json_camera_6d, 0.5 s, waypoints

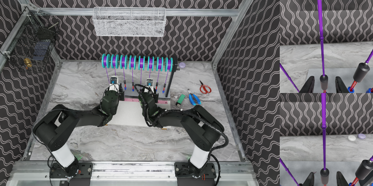R 50 -33 934, 6 -70 72, 100 6 -3, 31. L -126 -45 937, 8 -71 70, 100 8 -3, 31. Camera 921, 1 -55 -83
{"right": {"position": [0.050, -0.033, 0.934], "rotation": [0.025, -0.716, -0.698, 0.998, 0.061, -0.027], "gripper": 0.031}, "left": {"position": [-0.126, -0.045, 0.937], "rotation": [0.037, -0.702, -0.711, 0.996, 0.080, -0.027], "gripper": 0.031}}

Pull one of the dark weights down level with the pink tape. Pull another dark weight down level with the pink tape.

{"right": {"position": [0.050, -0.033, 0.932], "rotation": [0.024, -0.715, -0.699, 0.998, 0.060, -0.027], "gripper": 0.032}, "left": {"position": [-0.127, -0.044, 0.939], "rotation": [0.043, -0.708, -0.705, 0.996, 0.083, -0.022], "gripper": 0.032}}
